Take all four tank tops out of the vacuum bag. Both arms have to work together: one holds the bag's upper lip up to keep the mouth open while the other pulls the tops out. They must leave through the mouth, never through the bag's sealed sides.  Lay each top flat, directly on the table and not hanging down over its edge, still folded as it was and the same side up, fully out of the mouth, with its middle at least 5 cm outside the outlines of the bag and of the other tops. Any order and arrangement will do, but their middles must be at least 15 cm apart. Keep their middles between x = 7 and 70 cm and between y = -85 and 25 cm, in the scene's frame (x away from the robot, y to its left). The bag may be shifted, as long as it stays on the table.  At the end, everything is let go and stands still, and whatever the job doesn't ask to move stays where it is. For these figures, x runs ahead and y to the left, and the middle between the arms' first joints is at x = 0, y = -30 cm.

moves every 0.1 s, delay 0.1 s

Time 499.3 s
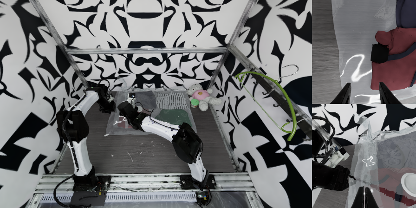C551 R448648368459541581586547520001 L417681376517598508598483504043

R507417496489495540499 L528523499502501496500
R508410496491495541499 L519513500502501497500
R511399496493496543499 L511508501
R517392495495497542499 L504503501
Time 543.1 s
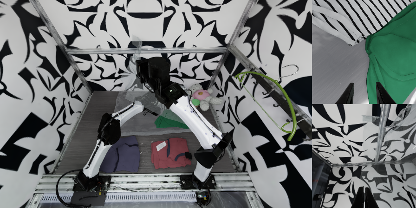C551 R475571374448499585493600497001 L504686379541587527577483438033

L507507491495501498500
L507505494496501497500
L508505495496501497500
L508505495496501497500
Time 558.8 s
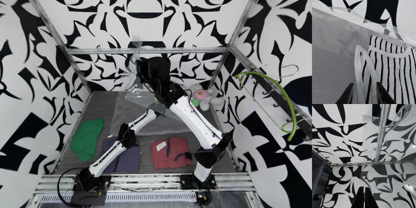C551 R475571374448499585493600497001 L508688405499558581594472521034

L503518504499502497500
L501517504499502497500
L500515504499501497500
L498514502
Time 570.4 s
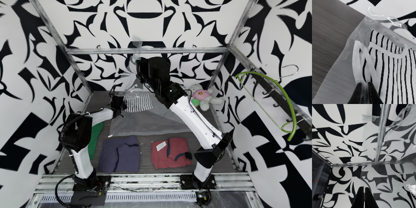C551 R475571374448499585493600497001 L425683394485566573587474542009

L445485475506466499491
L451489475505461500491
L456492474504458500491
L457492474503456501491
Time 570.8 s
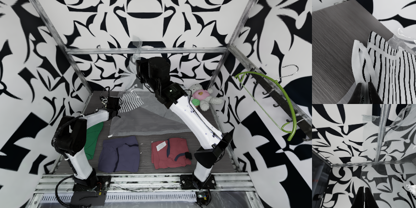C551 R475571374448499585493600497001 L410680387461564567569472567009

L457495481502455501491
L458504484500454502491
L458512487497454502491
L456514487496454502491
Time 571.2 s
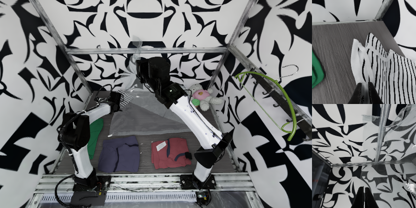C551 R475571374448499585493600497001 L401676388437561549535467587009

L461516487495458503491
L467516485494462503491
L478522477492472503491
L486526471490480503491
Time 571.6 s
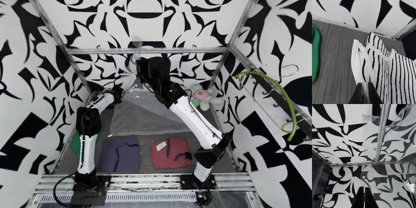C551 R475571374448499585493600497001 L392680394424561523498462593009

L491528465489488503491
L493526469491493503491
L494526472493496503491
L495526475495498502491
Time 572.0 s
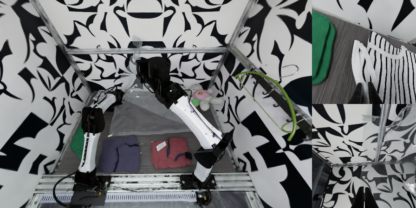C551 R475571374448499585493600497001 L391688388421561510486468594009

L496512485
L497499492
L498490497
L498490495
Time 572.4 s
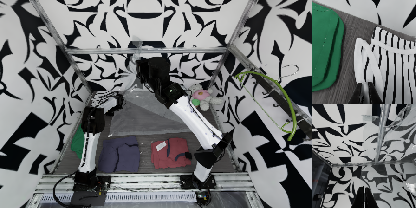C551 R475571374448499585493600497001 L390695384421561507486470594009

L498491494
L498491493
L498492494
L498495494
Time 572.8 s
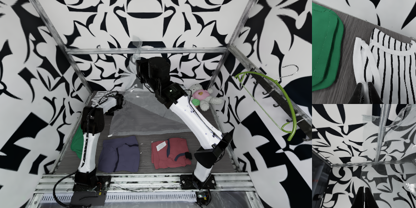C551 R475571374448499585493600497001 L390694384421561508485469594009

L498498495497500501491
L498500495497500501491
L499500497
L499500498
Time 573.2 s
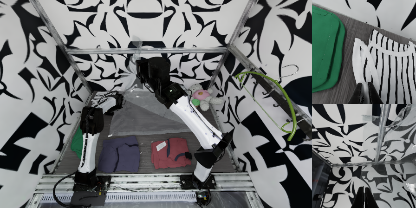C551 R475571374448499585493600497001 L390693383421560507486469594009

hold
hold
hold
hold
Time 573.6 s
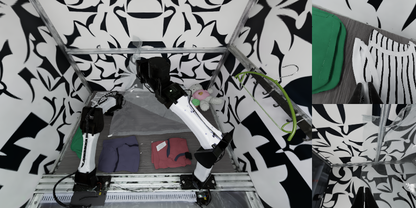C551 R475571374448499585493600497001 L390693382420560507486470594009

hold
L500501501500500500527
L500501501500500500527
L500501501500500500521
hold
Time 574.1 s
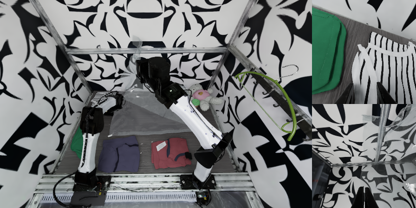C551 R475571374448499585493600497001 L389693382420560507486471595035

hold
hold
R494509498501495496499
R488518496501489493499
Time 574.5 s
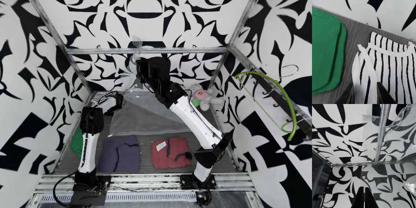C551 R475571374448499585493600497001 L389693382420560507486471595035

R479534493502482488499
R474540489504476485499
R469542487507481482499 L499491498
R465541486509486481499 L498480496
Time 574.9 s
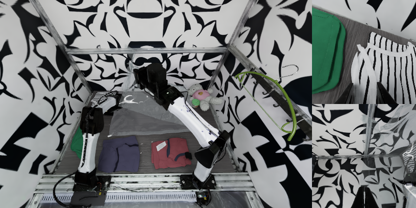C551 R469586374436509576507600494001 L389692382420560507486470594035

R463542488511492481499 L495463490
R459548491512494480499 L492446485501502499500
R459558498511498478499 L487444474501511497500
R462567505509502477499 L483452464499521495500
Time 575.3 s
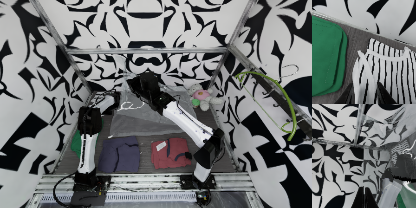C551 R458600369430516569525597504001 L388684380420560507486471595035

R466569507508505476499 L481468460498528493500
R470568507509507476499 L483477470501533491500
R473566508509509477499 L485482477502536490500
R475566508509509477499 L488482480502538490500
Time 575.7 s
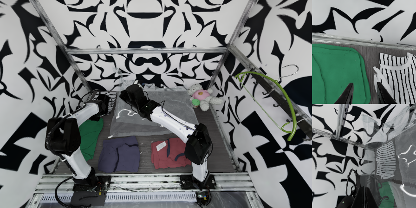C551 R446621369435528571547588509001 L379672360427565520505476597035

R476568509509510477499 L490481483503538491500
R476567509509510476499 L492481483503539492500
R476563509509510477499 L497485490503535493500
R476557509510510478499 L502489495502531494500
